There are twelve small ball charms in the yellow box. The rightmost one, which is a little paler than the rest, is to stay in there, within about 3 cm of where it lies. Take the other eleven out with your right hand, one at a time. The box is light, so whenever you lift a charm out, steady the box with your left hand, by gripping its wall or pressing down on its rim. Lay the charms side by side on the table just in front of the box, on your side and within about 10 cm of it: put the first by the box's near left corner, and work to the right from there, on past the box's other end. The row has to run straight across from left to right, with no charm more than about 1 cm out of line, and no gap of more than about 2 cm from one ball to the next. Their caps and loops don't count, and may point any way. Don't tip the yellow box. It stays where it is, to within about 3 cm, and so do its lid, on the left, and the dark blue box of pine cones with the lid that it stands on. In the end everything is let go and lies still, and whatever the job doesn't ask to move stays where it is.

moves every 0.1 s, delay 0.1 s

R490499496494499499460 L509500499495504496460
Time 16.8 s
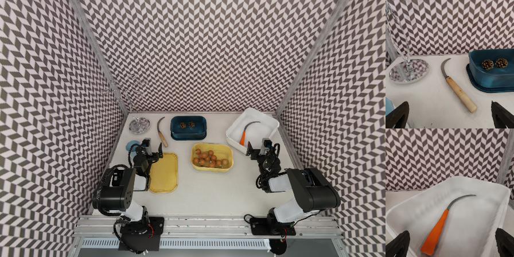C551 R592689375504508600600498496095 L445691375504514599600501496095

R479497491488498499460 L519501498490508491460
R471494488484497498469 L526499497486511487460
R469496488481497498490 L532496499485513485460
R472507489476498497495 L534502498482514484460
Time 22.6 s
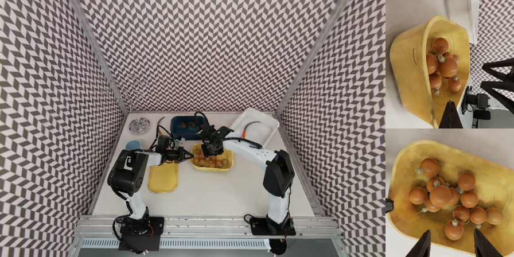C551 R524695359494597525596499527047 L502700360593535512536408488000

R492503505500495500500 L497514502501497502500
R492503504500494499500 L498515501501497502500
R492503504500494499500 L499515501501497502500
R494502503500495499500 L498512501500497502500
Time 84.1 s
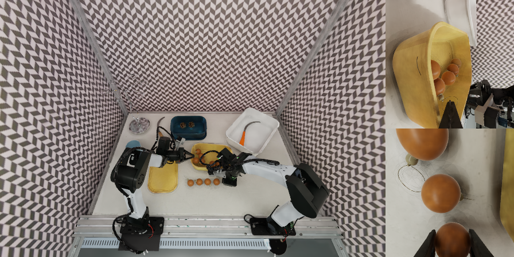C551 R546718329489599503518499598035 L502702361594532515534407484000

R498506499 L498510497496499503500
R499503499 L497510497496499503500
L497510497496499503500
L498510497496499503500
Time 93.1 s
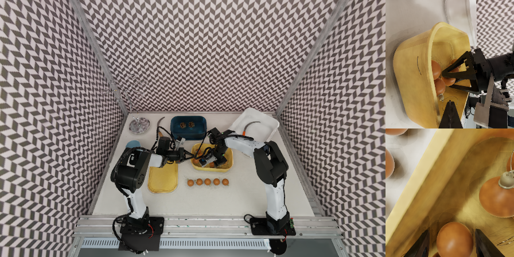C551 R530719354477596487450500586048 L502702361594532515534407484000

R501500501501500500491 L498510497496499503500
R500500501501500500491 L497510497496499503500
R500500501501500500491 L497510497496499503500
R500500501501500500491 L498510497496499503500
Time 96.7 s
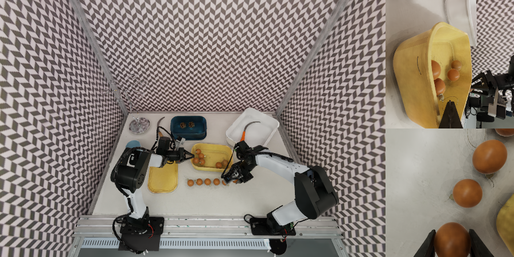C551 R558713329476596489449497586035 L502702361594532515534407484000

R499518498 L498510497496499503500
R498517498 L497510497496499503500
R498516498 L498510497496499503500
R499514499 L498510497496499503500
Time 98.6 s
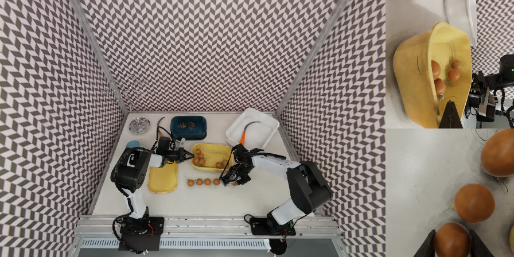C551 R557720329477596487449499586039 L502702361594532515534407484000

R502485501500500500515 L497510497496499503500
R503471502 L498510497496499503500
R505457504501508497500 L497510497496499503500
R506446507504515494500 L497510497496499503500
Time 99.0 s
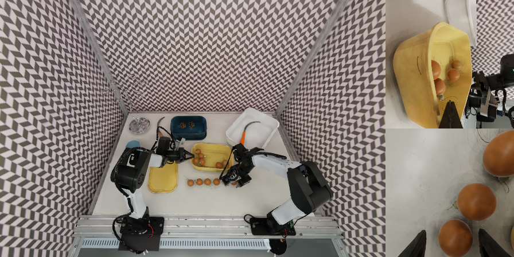C551 R557719328478596486449501586057 L502702361594532515534407484000

R508444506504521491500 L498510497496499503500
R510447504503524488500 L498510497496499503500
R505452507502526487500 L497510497496499503500
R501456512502528486500 L497510497496499503500
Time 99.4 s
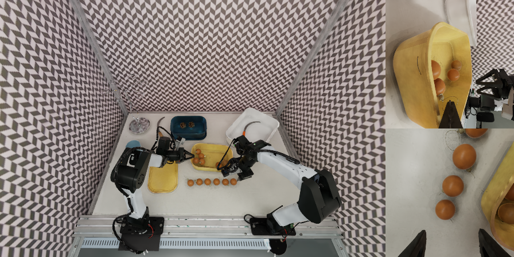C551 R557701332481598494465499594057 L502702361594532515534407484000

R492465520503529486500 L497510497496499503500
R487476526503530486500 L498510497496499503500
R482489529502530485500 L498510497496499503500
R480493531503530486500 L497510497496498503500
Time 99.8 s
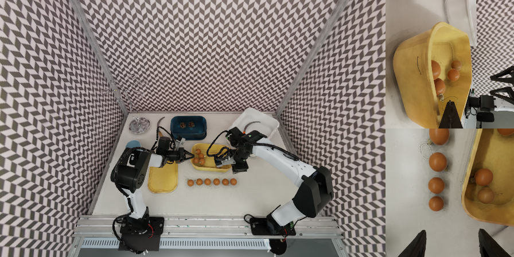C551 R551691338491600500489499599057 L502702361594532515534407484000

R478495533505530486500 L498510497496499503500
R479496534506530487500 L497510497496499503500
R489496524506523490500 L498510497496499503500
R493501521505521491500 L498510497496499503500
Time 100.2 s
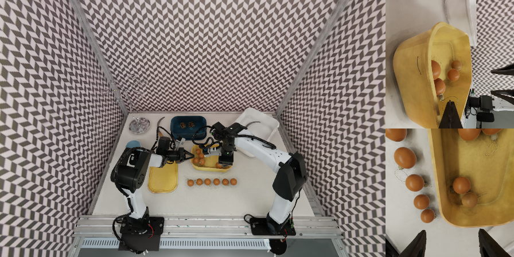C551 R541692347503600502514497599057 L502702361594532515534407484000

R496504518505519491500 L497510497496499503500
R491506521505518491500 L497510497496499503500
R494504516505513493500 L497510497496499503500
R499505511504511494500 L497510497496499503500
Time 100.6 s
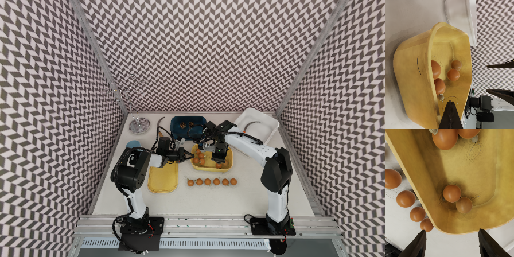C551 R537695352510599502531494595057 L502702361594532515534407484000

R504504508505510495500 L497510497496499503500
R503505509505509495500 L498510497496499503500
R502506509505508496500 L497510497496499503500
R501508509504507496500 L498510497496499503500
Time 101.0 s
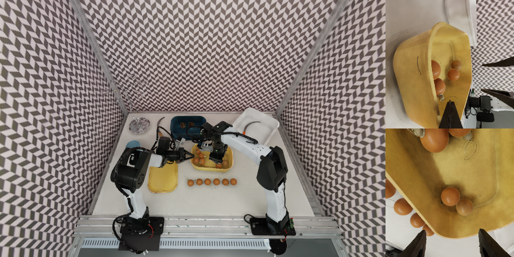C551 R537697353515599502539492592057 L502702361594532515534407484000

R501507509505506496500 L497510497496499503500
R501508509505506496500 L498510497496499503500
R501507509505506496500 L497510497496499503500
R501505508504504497500 L497510497496499503500
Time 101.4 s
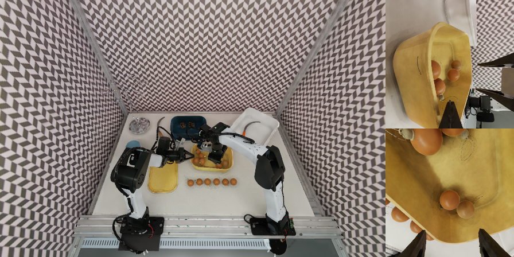C551 R537700353517598502545490589057 L502702361594532515534407484000

R502503508504503497500 L498510497496499503500
R502501507504501498500 L497510497496499503500
R502499507503501498500 L497510497496499503500
R502499507503500498500 L498510497496499503500
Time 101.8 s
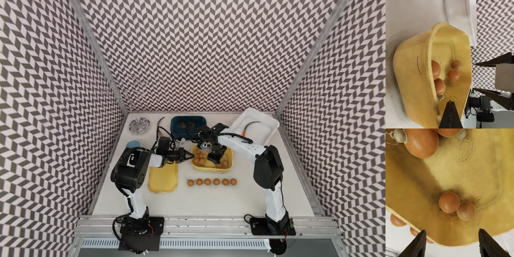C551 R537701353519598502547489588057 L502702361594532515534407484000

R502499506503500498500 L498510497496499503500
R502499506503500499500 L497510497496499503500
R500498505 L497510497496499503500
R500498504 L497510497496499503500
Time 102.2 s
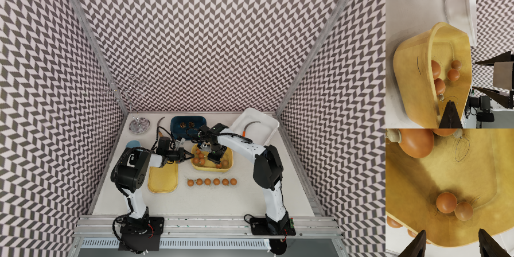C551 R537702354520598503547487587057 L502702361594532515534407484000

R500498502 L498510497496499503500
R499498502 L498510497496499503500
R499499501 L497510497496498503500
L497510497496499503500
L498510497496499503500
R502502500498495506496 L498510497496499503500
R504506500495490511500 L497510497496499503500
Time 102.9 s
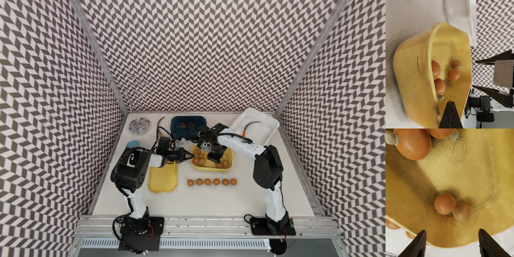C551 R537702355520598505547486587057 L502702361594532515534407484000

R507509498493486515500 L497510497496498503500
R507506498492483518500 L497510497496499503500
R502503498493481521500 L497510497496499503500
R498503497493480523500 L498510497496499503500
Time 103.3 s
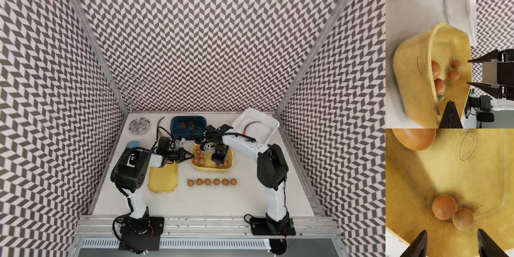C551 R541706355511599499539497592055 L502702361594532515534407484000

R495506495493479523500 L498510497496499503500
R494507495492479523500 L497510497496499503500
R492510494495484518500 L497510497496499503500
R490511494497489513500 L498510497496499503500
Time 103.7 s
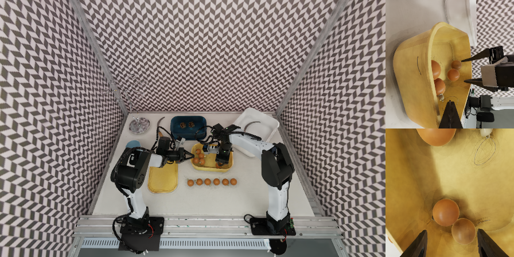C551 R542710355494599492523509597055 L502702361594532515534407484000

R491514492498493508500 L497510497496499503500
R492512493499496506500 L497510497496499503500
R494510494499497505500 L498510497496499503500
R494509493498497504500 L497510497496499503500
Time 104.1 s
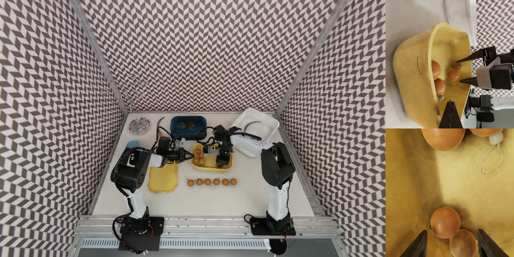C551 R541714355489599491518511598055 L502702361594532515534407484000

R494509492498497504500 L498510497496499503500
R495511491497498503500 L498510497496499503500
R495513490497498502500 L497510497496498503500
R495513490497498502500 L497510497496499503500
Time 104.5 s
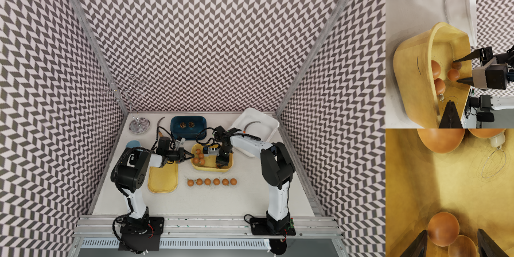C551 R540716355487599492517510598055 L502702361594532515534407484000

R495512490496498502500 L497510497496499503500
R497510490496498502500 L498510497496499503500
R497508490496498502500 L497510497496499503500
R498507490496498502500 L497510497496499503500
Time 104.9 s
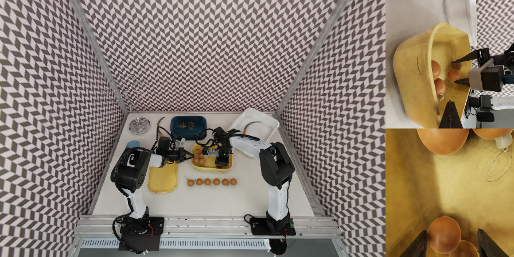C551 R540717355487599492516510598055 L502702361594532515534407484000

R498506490496498502500 L498510497496499503500
R498506490496498502500 L498510497496499503500
R498505491497498501500 L498510497496499503500
R498503494 L497510497496499503500
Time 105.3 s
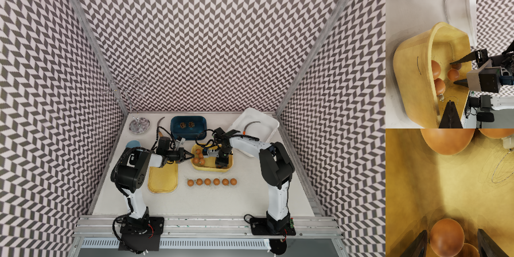C551 R539718354486599491516511598055 L502702361594532515534407484000

R498502497 L497510497496498503500
L497510497496499503500
L497510497496499503500
L498510497496499503500
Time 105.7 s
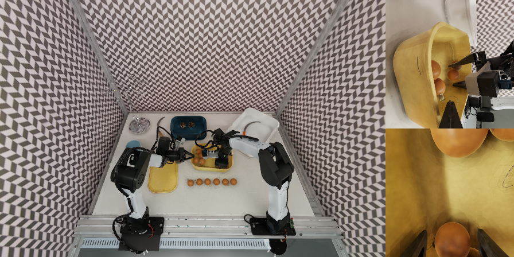C551 R539719353486598489514513598055 L502702361594532515534407484000

L497510497496499503500
L497510497496499503500
R501500500500501500495 L498510497496499503500
R501500500500501500495 L498510497496499503500
R501500500500501500491 L497510497496499503500
R501499500500501500491 L498510497496499503500
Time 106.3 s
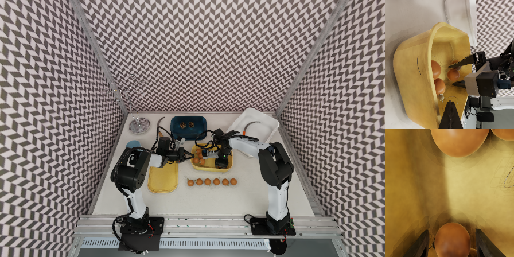C551 R539719353486598489514513598049 L502702361594532515534407484000

R501499501500501500491 L497510497496499503500
R501499500500501500491 L497510497496498503500
R501499500500500500491 L498510497496499503500
R501499500500500500491 L498510497496499503500
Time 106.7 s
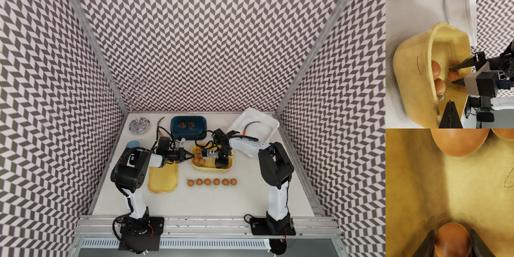C551 R539719353486598489514513598037 L502702361594532515534407484000

R501499500500500500491 L497510497496499503500
R501499500500500500495 L497510497496499503500
R500499500500500500495 L498510497496499503500
R503486502500500500495 L497510497496499503500
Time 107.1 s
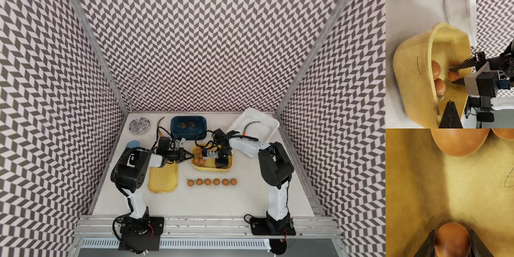C551 R539719353486598489514513598035 L502702361594532515534407484000

R505473504500500500506 L497510497496499503500
R509453505501500500500 L498510497496499503500
R511435507504500501500 L498510497496499503500
R522428498505500501500 L497510497496498503500
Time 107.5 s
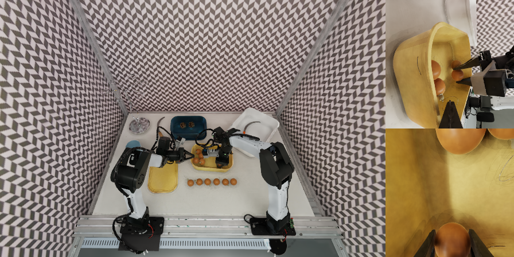C551 R540714353487598488515514598035 L502702361594532515534407484000

R532426488506500500500 L497510497496499503500
R538444476504499498500 L497510497496499503500
R540461471504499498500 L498510497496499503500
R540477468502499497500 L498510497496499503500
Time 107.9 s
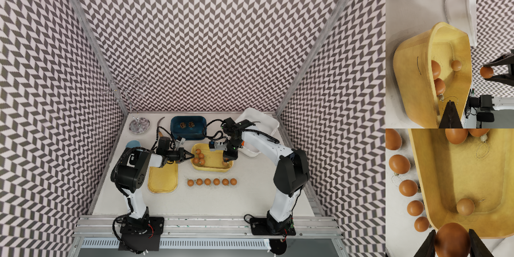C551 R546696352484598493516509598035 L502702361594532515534407484000

R540490467502499496500 L498510497496499503500
R538494470504499497500 L497510497496499503500
R536497471505498498500 L497510497496499503500
R532505475506498499500 L498510497496499503500
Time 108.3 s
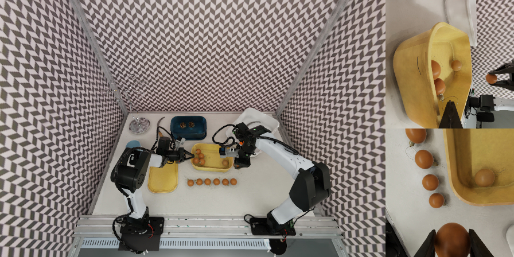C551 R559692339486599493517509598035 L502702361594532515534407484000

R529513479507498499500 L497510497496499503500
R526520481507498498500 L497510497496499503500
R518527490508498499500 L498510497496499503500
R510533498509498499500 L498510497496499503500
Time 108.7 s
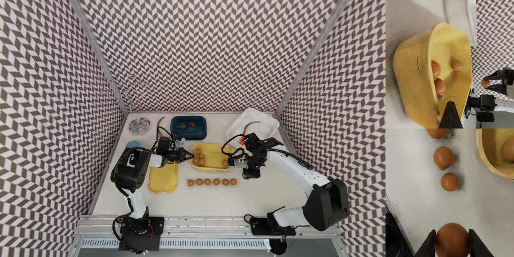C551 R568697328487599494517509598035 L502702361594532515534407484000

R504535504509499499500 L497510497496499503500
R501522510509499500500 L497510497496499503500
R498517515510500500500 L497510497496499503500
R497515516509500500500 L498510497496499503500
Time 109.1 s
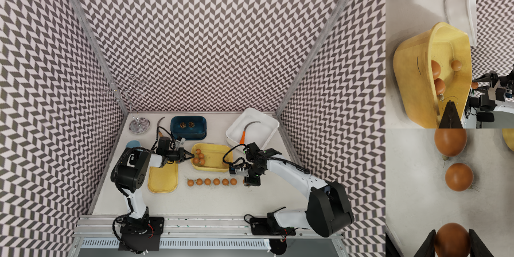C551 R571708324488599494517508598035 L502702361594532515534407484000

R497517512507500500500 L498510497496499503500
R497516510506500499500 L498510497496499503500
R497511509505500499500 L497510497496498503500
R497509509504500499500 L497510497496498503500
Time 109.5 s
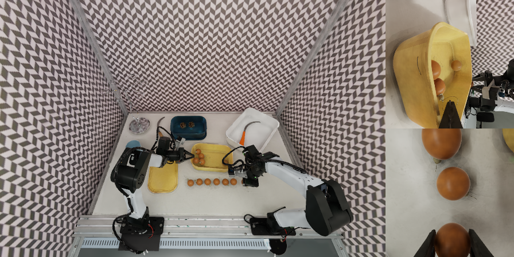C551 R570714326487599499517503599035 L502702361594532515534407484000

R498508508504500499500 L497510497496499503500
R498509506503500499500 L497510497496499503500
R498510505 L497510497496499503500
R498509505 L497510497496499503500
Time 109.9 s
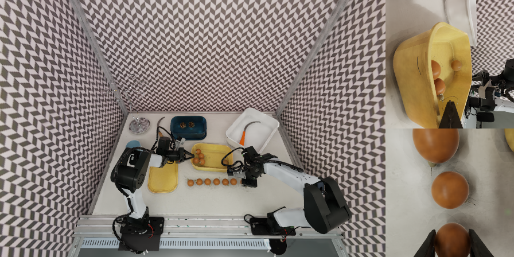C551 R570717327487599500517502599035 L502702361594532515534407484000

R498509505 L498510497496499503500
R499506505 L498510497496499503500
R499503505 L497510497496498503500
R499501505 L497510497496499503500
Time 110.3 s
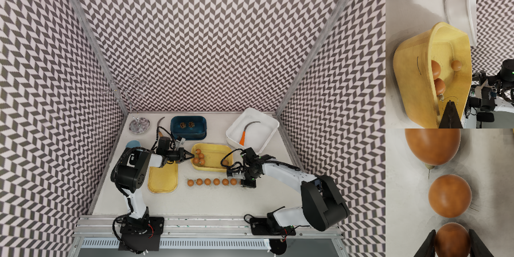C551 R569719327487599500517502599035 L502702361594532515534407484000

R500500504 L497510497496499503500
R500500503 L498510497496499503500
R500500503 L497510497496498503500
R500500502 L497510497496499503500
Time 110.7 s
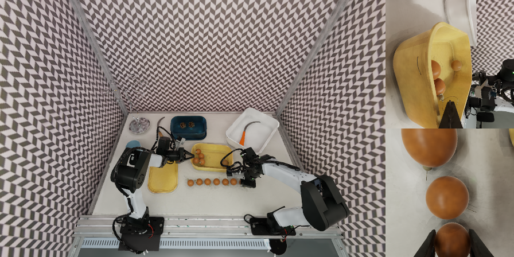C551 R569719328487599501517501599035 L502702361594532515534407484000

R501500502 L497510497496499503500
L497510497496499503500
L498510497496499503500
L497510497496499503500
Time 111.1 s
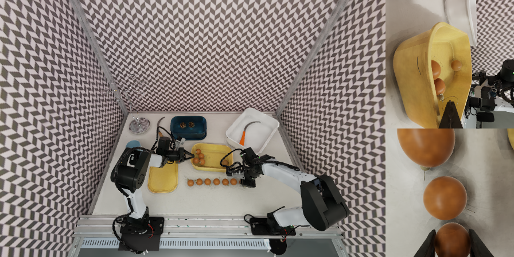C551 R569719328488599502517500599035 L502702361594532515534407484000

L497510497496499503500
L497510497496498503500
R500500500500500500523 L497510497496499503500
R500499500500500500523 L497510497496499503500
R502485500500500500515 L498510497496499503500
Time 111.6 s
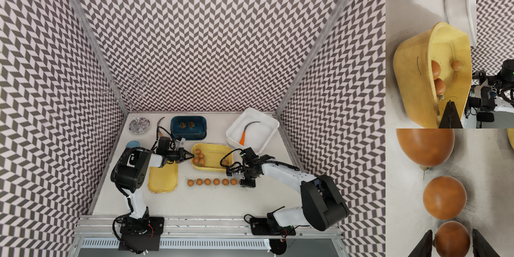C551 R569719328488599502517500599050 L502702361594532515534407484000

R503471500 L498510497496499503500
R503458501500508500500 L497510497496499503500
R504450502501516501500 L497510497496498503500
R498454502500523500500 L497510497496499503500
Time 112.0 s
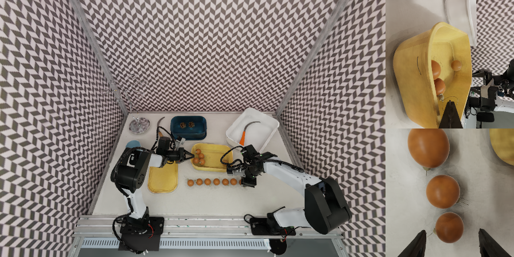C551 R569712330488599504519499598057 L502702361594532515534407484000

R492459502498527499500 L497510497496499503500
R483469506497529499500 L498510497496499503500
R475476510498530499500 L498510497496499503500
R471486513497532499500 L497510497496499503500
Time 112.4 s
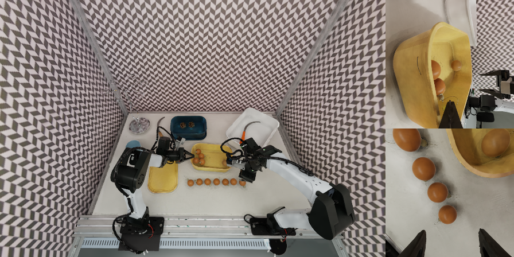C551 R565700332488599507541498591057 L502702361594532515534407484000

R469490516498533499500 L497510497496498503500
R467492519500533500500 L498510497496499503500
R466493520501533500500 L497510497496499503500
R465494521501533500500 L497510497496499503500
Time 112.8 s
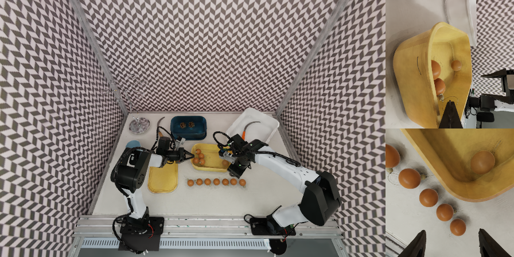C551 R554698336492599507564500577057 L502702361594532515534407484000

R465495522502533500500 L498510497496499503500
R465495523502533500500 L498510497496499503500
R466495522502533500500 L497510497496498503500
R466495522502533500500 L497510497496499503500
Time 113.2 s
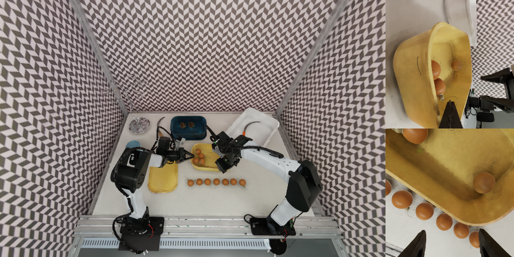C551 R541698342494599509583500555057 L502702361594532515534407484000

R466495521502533500500 L497510497496499503500
R467496520502532500500 L498510497496499503500
R468496519501532499500 L498510497496499503500
R480497513501524499500 L497510497496499503500
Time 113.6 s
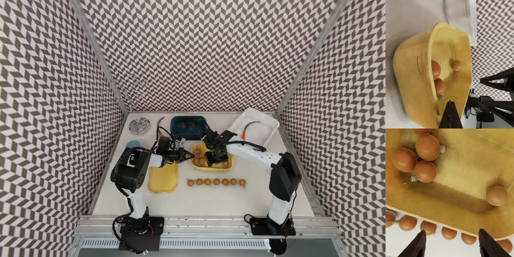C551 R528698348496599511596500529057 L502702361594532515534407484000

R484498512501522498500 L497510497496499503500
R487498510501520498500 L497510497496499503500
R484498512501519498500 L498510497496499503500
R488499509502514498500 L498510497496499503500
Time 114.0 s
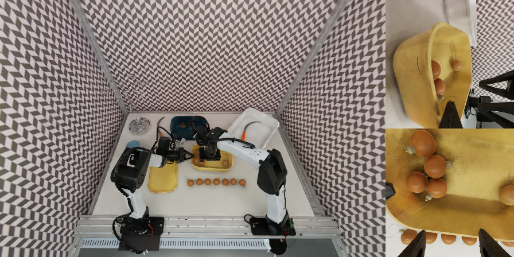C551 R521699352499599511600500508057 L502702361594532515534407484000

R493501507501512498500 L497510497496499503500
R495502506501511498500 L497510497496499503500
R494503508501510498500 L497510497496499503500
R494503507502509498500 L497510497496499503500
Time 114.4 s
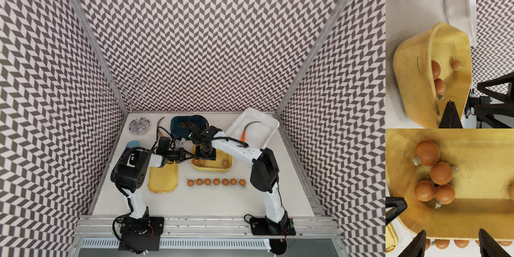C551 R517700354500599511600500496057 L502702361594532515534407484000

R495503506502508498500 L498510497496499503500
R495502506502508498500 L498510497496499503500
R494502507502508498500 L497510497496499503500
R496501507502506498500 L497510497496499503500
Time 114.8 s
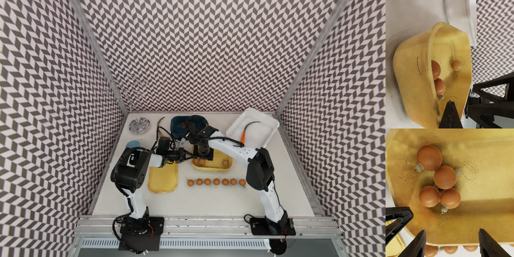C551 R514701355501599511599500488058 L502702361594532515534407484000

R499500505502504498500 L498510497496499503500
R502499503502502498500 L498510497496499503500
R502498503502501498500 L497510497496499503500
R502498503 L497510497496499503500
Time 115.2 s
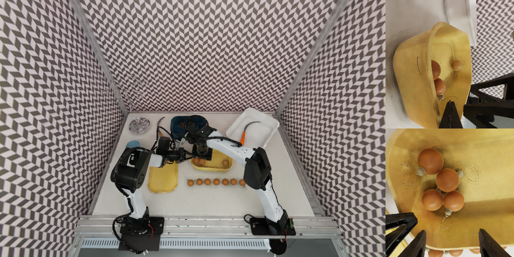C551 R513702356501599511599500484058 L502702361594532515534407484000

R502498503 L497510497496499503500
R501498503 L498510497496499503500
R500498502 L498510497496499503500
L497510497496499503500
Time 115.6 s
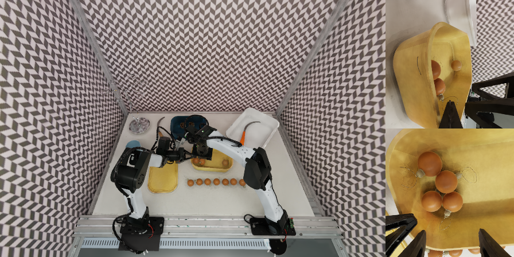C551 R514702356503599512599499484058 L502702361594532515534407484000

L497510497496499503500
L498510497496499503500
L498510497496499503500
L497510497496499503500
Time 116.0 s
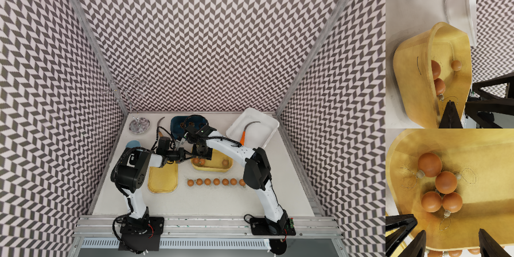C551 R514701356503599512599499484058 L502702361594532515534407484000

L497510497496498503500
L497510497496499503500
R503500502500492502495 L497510497496499503500
R506499503499484503495 L498510497496499503500
R509500504498476504500 L497510497496499503500
R510495505499472506500 L497510497496499503500
R508492508500471509500 L497510497496499503500
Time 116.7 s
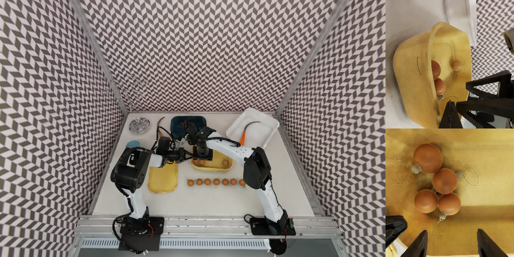C551 R516705356504599509600496498054 L502702361594532515534407484000

R504491507501470510500 L498510497496499503500
R498494506501468511500 L498510497496499503500
R496498504501468511500 L497510497496498503500
R495499503500468511500 L497510497496498503500
